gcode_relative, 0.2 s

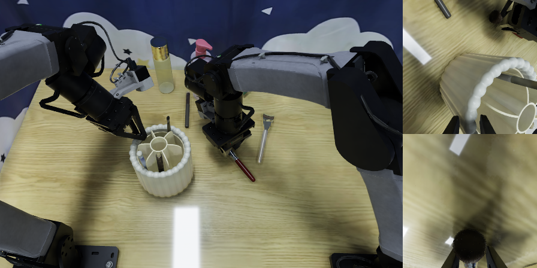R 267 -16 14, -10 -8 -99, 60 -80 0, 30. L 240 183 117, -8 -54 -84, -50 -70 50, 24. Camera -73 36 616, 53 2 -85, 3 -100 -1

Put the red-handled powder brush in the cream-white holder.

T1 G91 G1 X0.3 Y0.0 Z0.2 A-0.1 B-0.1 C-0.1 S22.5
T2 G91 G1 X0.0 Y0.0 Z0.0 A0.0 B0.0 C0.0 S19.6
